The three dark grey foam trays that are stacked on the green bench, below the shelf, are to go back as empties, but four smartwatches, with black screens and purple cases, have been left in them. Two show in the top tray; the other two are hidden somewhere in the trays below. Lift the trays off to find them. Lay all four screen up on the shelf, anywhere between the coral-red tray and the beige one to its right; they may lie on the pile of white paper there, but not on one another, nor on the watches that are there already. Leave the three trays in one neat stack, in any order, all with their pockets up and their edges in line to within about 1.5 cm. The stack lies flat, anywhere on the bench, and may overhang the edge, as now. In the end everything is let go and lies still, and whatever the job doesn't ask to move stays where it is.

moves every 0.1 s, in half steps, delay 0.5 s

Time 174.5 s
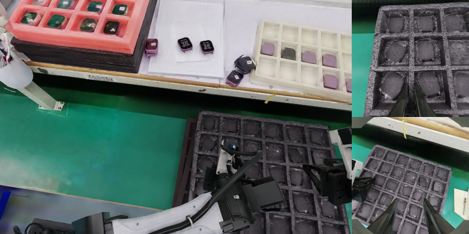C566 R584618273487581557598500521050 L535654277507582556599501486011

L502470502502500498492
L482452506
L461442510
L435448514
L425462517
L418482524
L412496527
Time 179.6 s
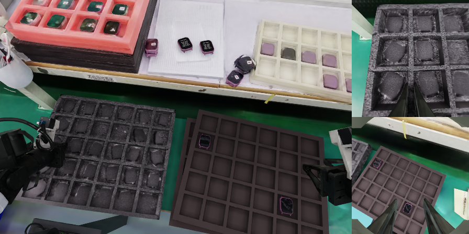C566 R584618273487581557598500521050 L407661295505581558599504487010

L512530497497502488492
L512526495495502488492
L509522493495502490492
L508518495495502490492
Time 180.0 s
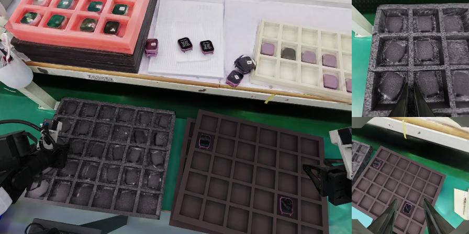C566 R584618273487581557598500521050 L407665295505581558599504487010

L508518495497502490492
L508516495497502490492
L508516495497502490492
L508512497497502492492
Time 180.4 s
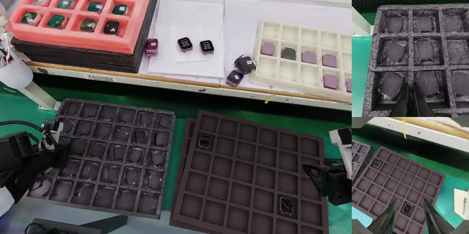C566 R584618273487581557598500521050 L408666295506581558599503486010

L508506501499502494492
L506500501
hold
hold
hold
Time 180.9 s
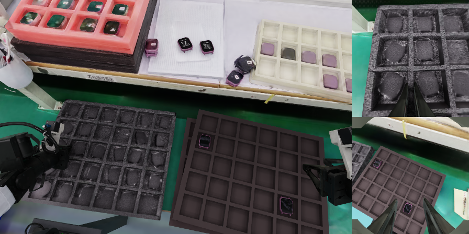C566 R584618273487581557598500521050 L408668294507582557599501486010

hold
hold
L498508500
L498514500
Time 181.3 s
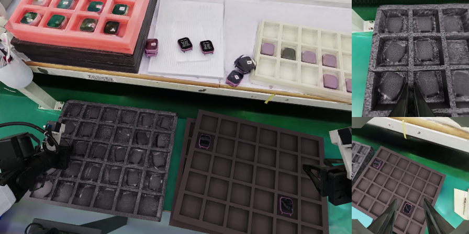C566 R584618273487581557598500521050 L409668294510582557599499485010

L500514498498500500524
L500508498498500500524
L500502500500500500516
L498504498
L496504498
